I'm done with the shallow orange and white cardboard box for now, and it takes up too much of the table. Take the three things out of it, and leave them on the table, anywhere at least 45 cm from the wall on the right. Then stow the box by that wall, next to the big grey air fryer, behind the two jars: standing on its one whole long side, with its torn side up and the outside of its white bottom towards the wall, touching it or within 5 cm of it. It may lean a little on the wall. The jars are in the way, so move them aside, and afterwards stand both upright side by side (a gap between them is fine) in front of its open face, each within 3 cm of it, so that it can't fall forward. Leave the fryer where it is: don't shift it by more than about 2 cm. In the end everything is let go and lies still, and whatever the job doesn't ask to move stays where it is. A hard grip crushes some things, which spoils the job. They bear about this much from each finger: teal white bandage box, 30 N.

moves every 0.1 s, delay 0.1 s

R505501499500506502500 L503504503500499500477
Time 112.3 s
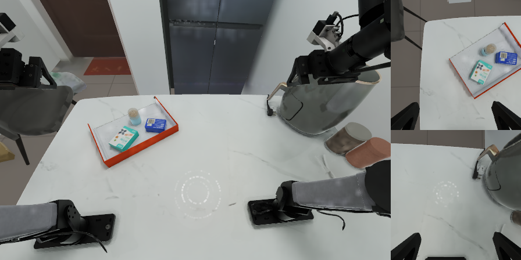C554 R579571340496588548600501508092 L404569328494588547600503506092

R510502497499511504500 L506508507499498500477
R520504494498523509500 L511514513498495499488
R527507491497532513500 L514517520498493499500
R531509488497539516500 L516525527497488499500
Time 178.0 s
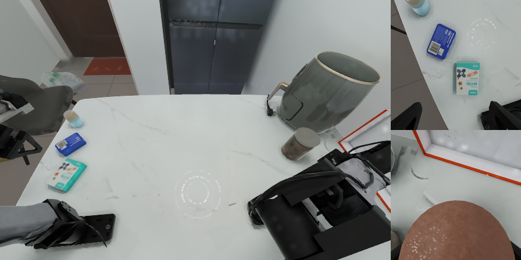C554 R634629301564570531542502409091 L386604306506596527596502472086

hold
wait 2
R500500501500500500495
R500500501500500501495
R500500500500500500492
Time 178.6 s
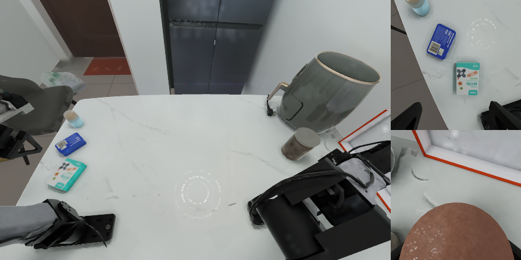C554 R635629301564570532542502409087 L386604306506596527596502472086

R500499500500500500492
R500499500500500500492
R500500500500500500492
R500499500500500500492
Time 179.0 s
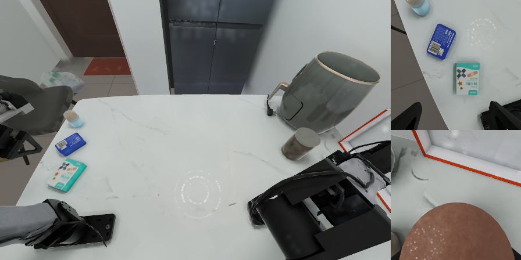C554 R635629301564570532542502409078 L386604306506596527596502472086

R500499500500500500492
R500499500500500500495
R500500500500500500506
R502490499
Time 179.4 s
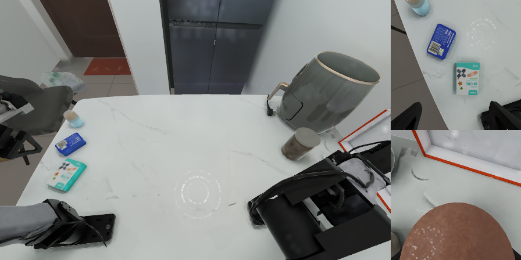C554 R635629301564570532542502409077 L386604306506596527596502472086

R503481498
R517477493500504500500
R531477488500509500500
R547484481500515499500
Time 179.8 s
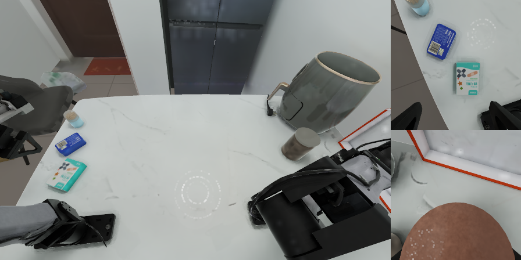C554 R639623299566570528537502407077 L386604306506596527596502472086

R556492478500518499500
R556492479501518496500
R555487481501518492500
R548486485501514489500
